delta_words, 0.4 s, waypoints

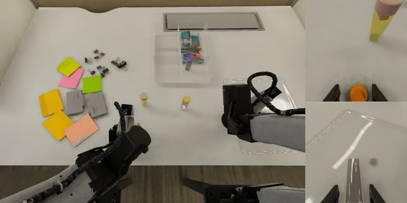R 350 514 208, 70 57 43, 54 -1 -84, 45. L -78 518 142, 5 69 72, 100 2 -9, 46. Camera 541, -1 91 41, 100 1 0

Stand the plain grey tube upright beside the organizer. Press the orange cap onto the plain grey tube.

R right 1 down 2 away 1 ccw 1 tipleft 1 L right 4 down 2 near 3 tipnear 1 cw 1 tipright 1 open 1
